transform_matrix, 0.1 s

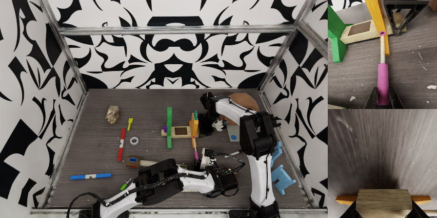R 414 -131 28, -1 25 -97, -100 -3 0, 60. L 244 -100 29, 86 15 -49, 2 -97 -25, 15. Camera -126 59 882, 63 0 -78, 0 -100 0
right matrix: 0.033 -0.999 -0.008 0.414 -0.968 -0.034 0.248 -0.131 -0.248 0.000 -0.969 0.028; gripper: 0.060
left matrix: 0.514 0.021 0.858 0.244 -0.208 -0.967 0.148 -0.100 0.832 -0.255 -0.492 0.029; gripper: 0.015

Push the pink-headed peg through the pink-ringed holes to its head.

right gripper: 0.046
left matrix: 0.514 0.022 0.857 0.252 -0.201 -0.969 0.145 -0.101 0.834 -0.247 -0.494 0.029; gripper: 0.000
